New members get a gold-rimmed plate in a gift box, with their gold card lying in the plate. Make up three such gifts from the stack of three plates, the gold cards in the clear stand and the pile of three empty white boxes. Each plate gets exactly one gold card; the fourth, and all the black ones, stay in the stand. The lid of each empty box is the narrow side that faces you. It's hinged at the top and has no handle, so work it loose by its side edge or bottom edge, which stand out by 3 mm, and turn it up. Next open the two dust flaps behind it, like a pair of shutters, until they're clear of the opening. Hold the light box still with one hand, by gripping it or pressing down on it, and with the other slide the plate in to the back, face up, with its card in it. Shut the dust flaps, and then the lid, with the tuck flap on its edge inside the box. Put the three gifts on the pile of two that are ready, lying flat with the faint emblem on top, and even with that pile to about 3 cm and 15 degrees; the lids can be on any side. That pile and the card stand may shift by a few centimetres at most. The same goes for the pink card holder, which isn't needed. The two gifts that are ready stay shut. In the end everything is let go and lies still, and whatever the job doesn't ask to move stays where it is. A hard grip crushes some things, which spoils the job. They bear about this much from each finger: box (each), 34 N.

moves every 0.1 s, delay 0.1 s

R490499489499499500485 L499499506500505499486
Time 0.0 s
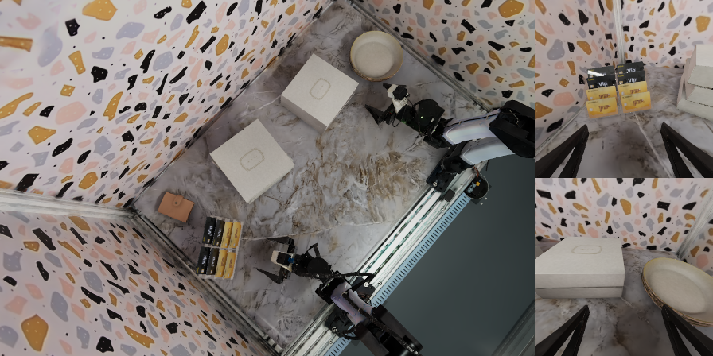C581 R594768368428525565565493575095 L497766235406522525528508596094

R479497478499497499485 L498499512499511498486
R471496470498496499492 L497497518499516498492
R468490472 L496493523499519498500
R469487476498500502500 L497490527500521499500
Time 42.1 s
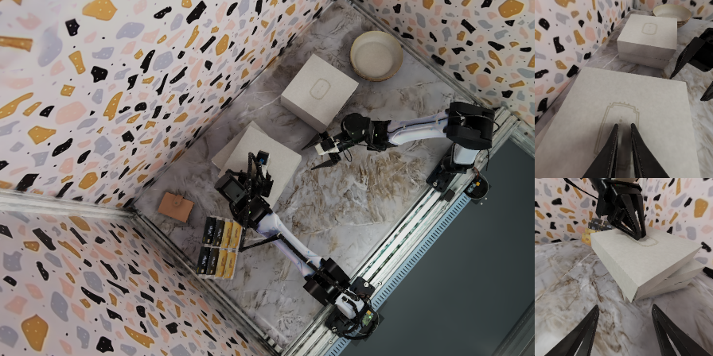C581 R534765310414531460457498590069 L498756304523563574595502468016

R497499501 L501514497495499498500
R498497502 L501514497495499498500
R499498503 L501514497495499498500
R500500502 L501514497495499498500
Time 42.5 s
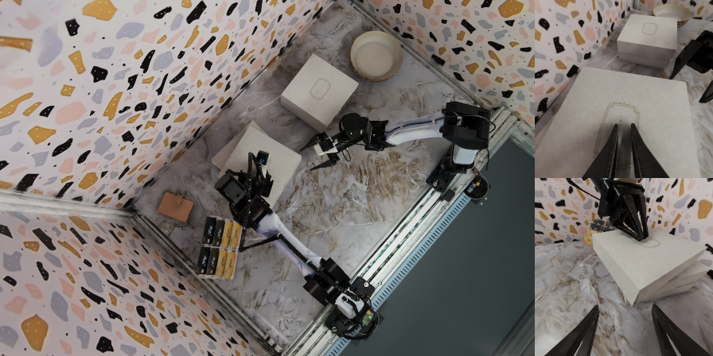C581 R533765310414530459456497590069 L498756304523563574595502468016

R500501502 L501514497495499498500
L501514497495499498500
L501514497495499498500
R499501497 L501514497495499498500
R498502495500501500500 L501514497495499498500
R497502492 L501514497495499498500
R497502494 L501514497495499498500
R498501495 L501514497495499498500
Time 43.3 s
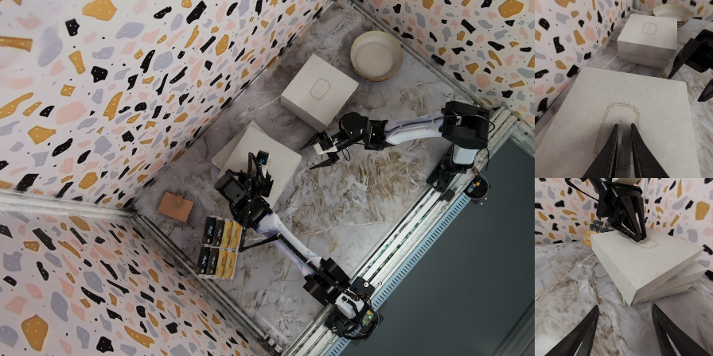C581 R533765310414529459456497590069 L498756304523563574595502468016

R498500496 L501514497495499498500
R498500496 L501514497495499498500
R499500496 L501514497495499498500
R499500496 L501514497495499498500
R499500496 L501514497495499498500
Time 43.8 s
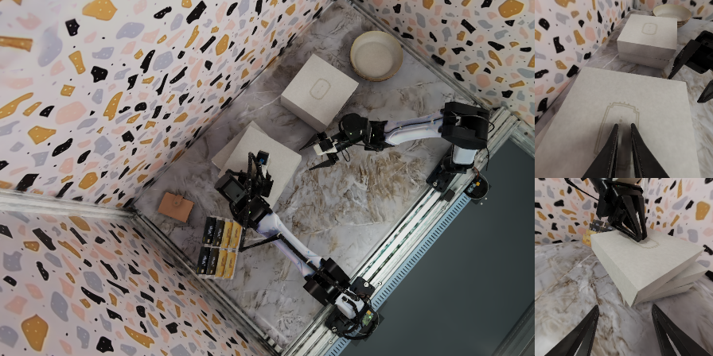C581 R532765310413529459457496590069 L498756304523563574595502468016

L501514497495499498500
L501514496495499498500
L501514497495499498500
L501514497495499498500
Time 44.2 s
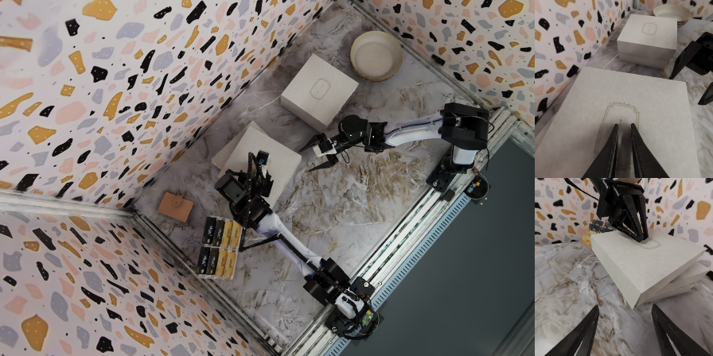C581 R532765309413529460457497590069 L498756304523563574595502468016

L501514497495499498500
L501514497495499498500
R503500495499497499500 L501514497495499498500
R505500490498494499500 L501514496495499498500
R507499486497491499500 L501514497495499498500
R509499483496489499500 L501514497495499498500
R509500483496489498500 L501514497495499498500
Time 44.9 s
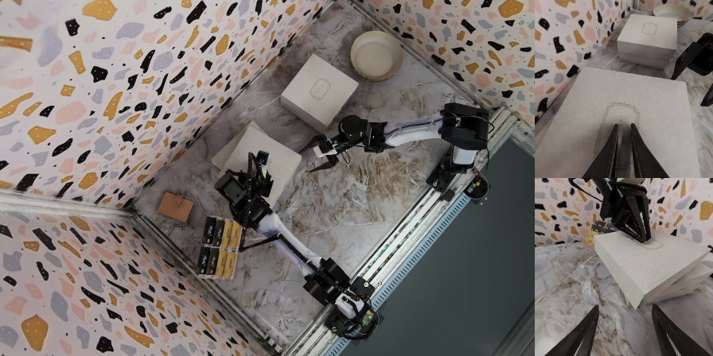C581 R533765307415529456454498589069 L498756304523563574595502468016

R508500484496490498500 L501514497495499498500
R507500485496490498500 L501514497495499498500
R507500485496490498500 L501514496495499498500
R509498482495488499500 L501514497495499498500
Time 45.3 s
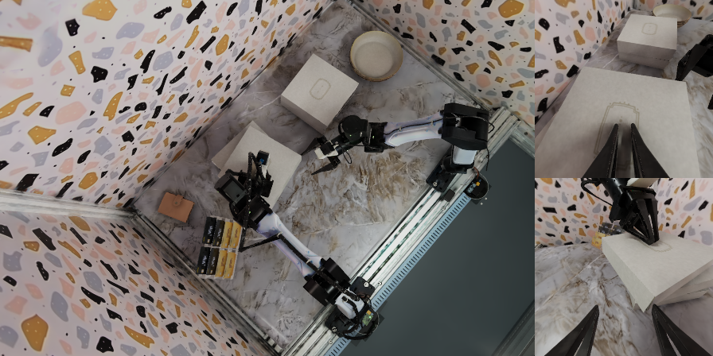C581 R533765306417528452450500587069 L498756304523563574595502468016

R511495481495486500500 L501514497495499498500
R513492482494484502500 L501514497495499498500
R513489484494483504500 L501514497495499498500
R513485487495483506500 L501514498495499499500
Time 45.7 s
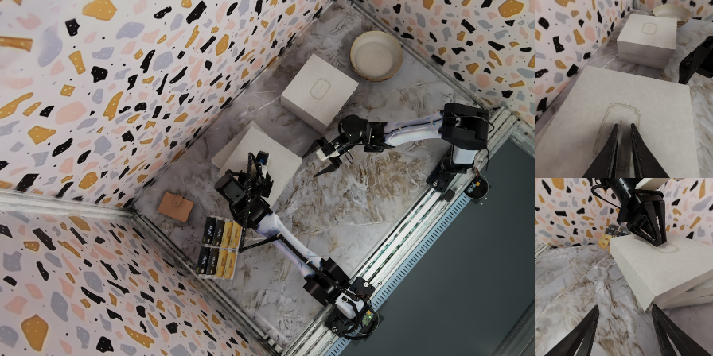C581 R535763303421525445443503582069 L498756303523563574595501469016

R512482490496484508500 L501514498495499499500
R508480493498487510500 L501514498495499499500
R504478497500491512500 L501514498495499498500
R498481503502498512500 L501514498495499498500
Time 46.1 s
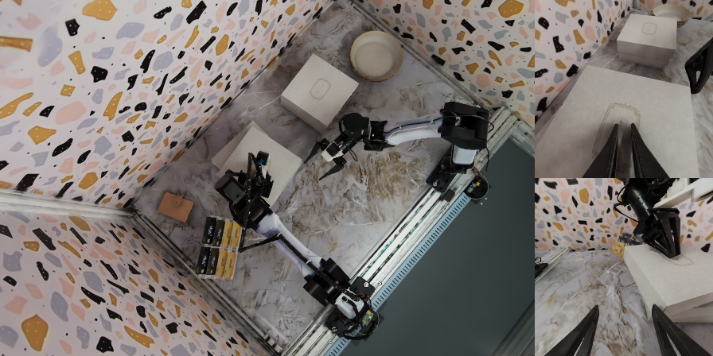C581 R537758299426517435434500575069 L498756303523563574595501469016

R493484507503503511500 L501513498495499498500
R494490507502503507500 L501513498496500498500
R495495506502503504500 L501513498496500498500
R497499505 L501513498496499498500
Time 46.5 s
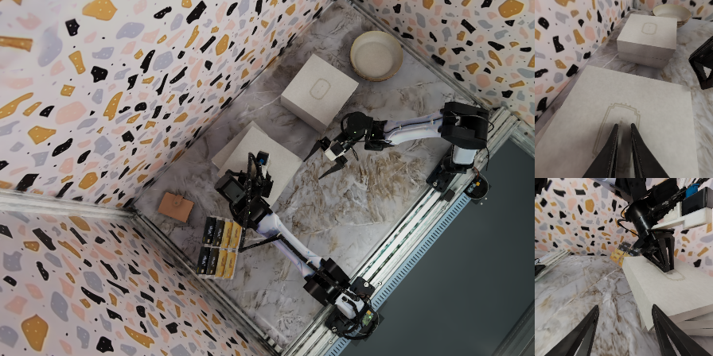C581 R536754300424512436435492575069 L498756303523563574595502468016

R498501504 L501513498495499498500
R498501504 L501513498495499498500
R499501504 L501513498496499498500
R499502503 L501513498496499498500
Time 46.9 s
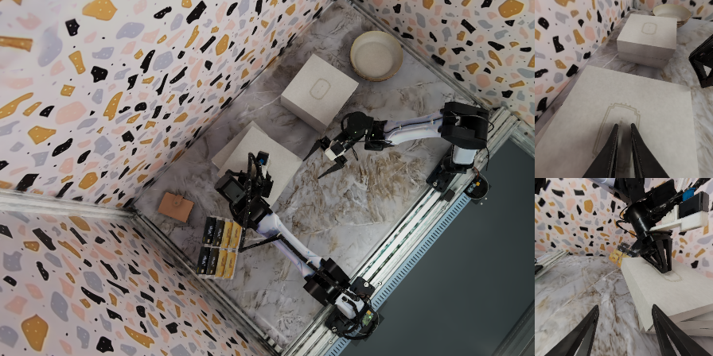C581 R536754300424512437436491576069 L498756303523563574595502468016

R500502503 L501513498496499498500
R500502503 L501513498495499498500
R500502502 L501513498496499498500
R500502502 L501513498496499498500
R500502501 L501513498495499498500
L501513498496499498500
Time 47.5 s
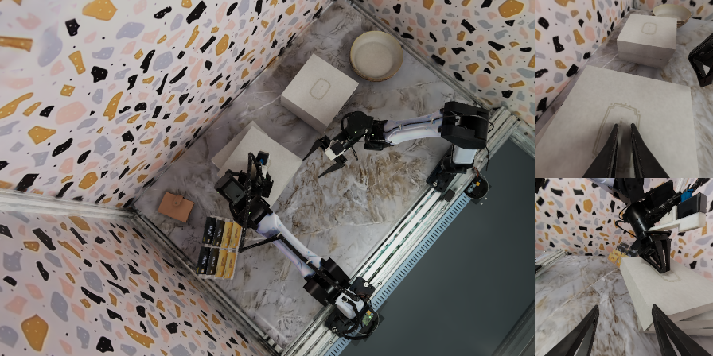C581 R535754301423512437436491576069 L498756303523563574595502468016

L501513498496499498500
R497501501500503499500 L501513498495499498500
R494501502501505500500 L501513498495499498500
R494501502501505500500 L501513498496499498500
R493500500501506500500 L501513498496499498500
R492500500502507501500 L501513498495499498500
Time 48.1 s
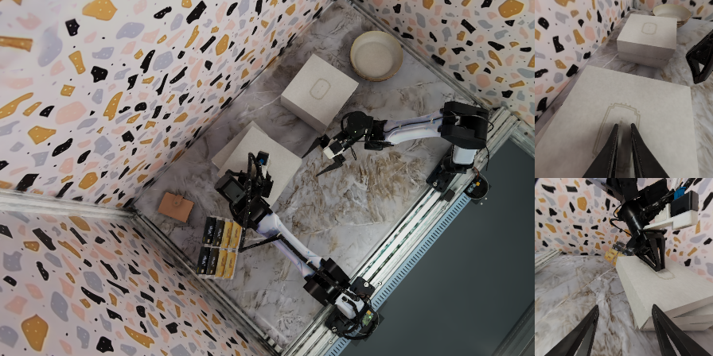C581 R534755303420513441440490580069 L498756303523563574595502468016

R493499499501506501500 L501513498495499498500
R496499496501503501500 L501513498496499498500
R498498495 L501513498496499498500
R499498494 L501513498496499498500
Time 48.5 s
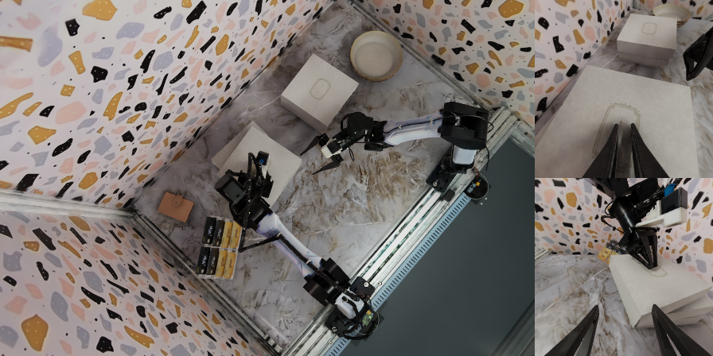C581 R532755304417513446445489583069 L498756303523563574595502468016

R500498494 L501513498495499498500
R500498493 L501513498495499498500
R500498494 L501513498496499498500
R500498496 L501513498496499498500
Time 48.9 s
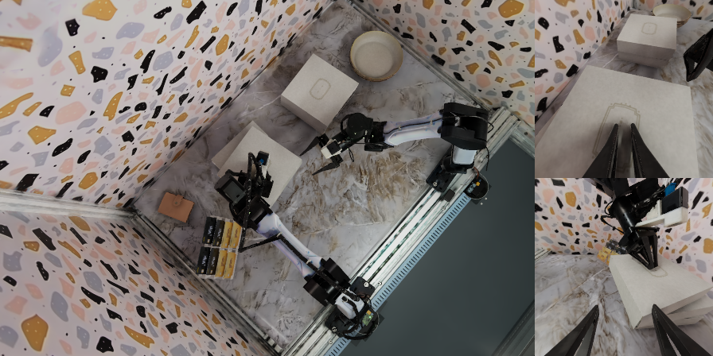C581 R532755303417513446445489583069 L498756303523563574595502468016

R500498498 L501513498496499498500
R500498500 L501513498496499498500
R500498500 L501513498495499498500
L501513498495499498500
L501513498496499498500
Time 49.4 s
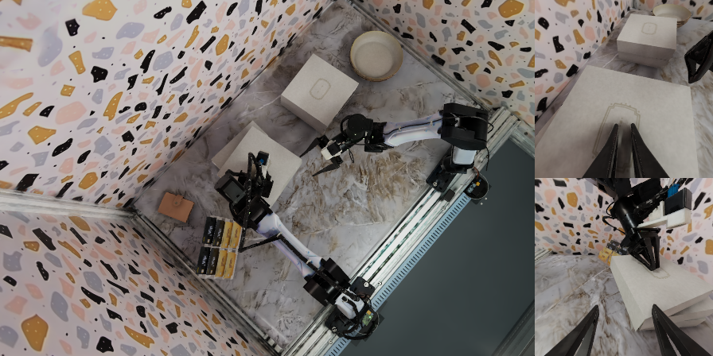C581 R532755303417513446444489582069 L498756303523563574595502468016

L501513498496499498500
L501513498496499498500
R503508499499498495500 L501513498495499498500
R507517498497497490500 L501513498495499498500
R514520490496492487500 L501513498496499498500
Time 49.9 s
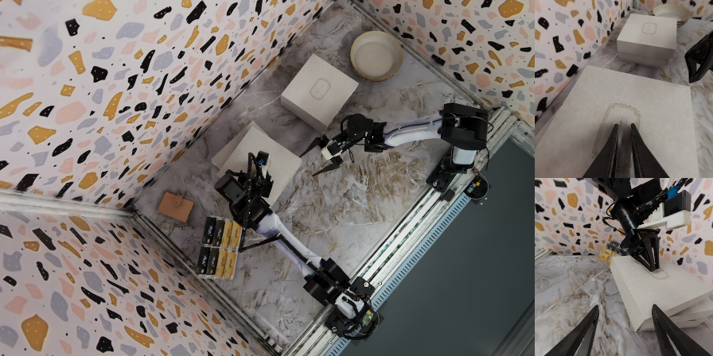C581 R532755303417514445444490582069 L498756303523563574595502468016

R520520483494486486500 L501513498496499498500
R525517476493482487500 L501513498496499498500
R529518472491479485500 L501513498495499498500
R522517474494491485500 L501513498496499498500
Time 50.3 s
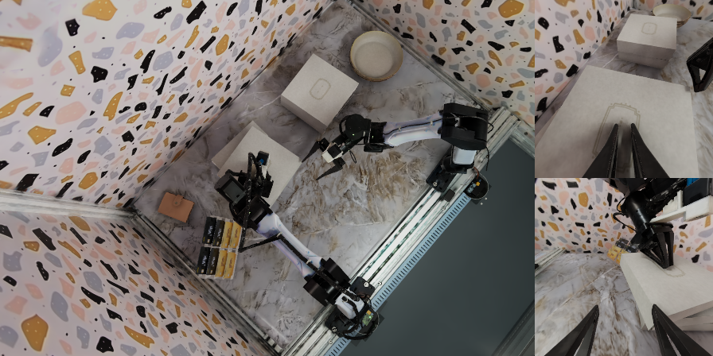C581 R536758298426517435434497575069 L498756303523563574595502468016

R513512477498503487500 L501513498496499498500
R506509480501514488500 L501513498496499498500
R501502486503521489500 L501513498496499498500
R496496493504526492500 L501513498496499498500
